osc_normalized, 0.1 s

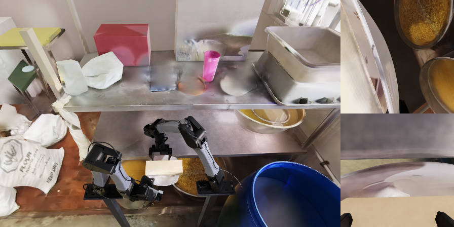R 176 -4 40, -33 -2 -94, -2 -100 2, 92. L 65 47 -4, 67 -48 -56, -42 38 -83, 5. Camera -429 -40 1036, 71 -2 -70, -3 -100 0

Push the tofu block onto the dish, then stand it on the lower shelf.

[0.000, 0.000, 0.000, 0.000, 0.000, 0.000, -1.00, 0.000, 0.000, 0.000, 0.000, 0.000, 0.000, 1.00]
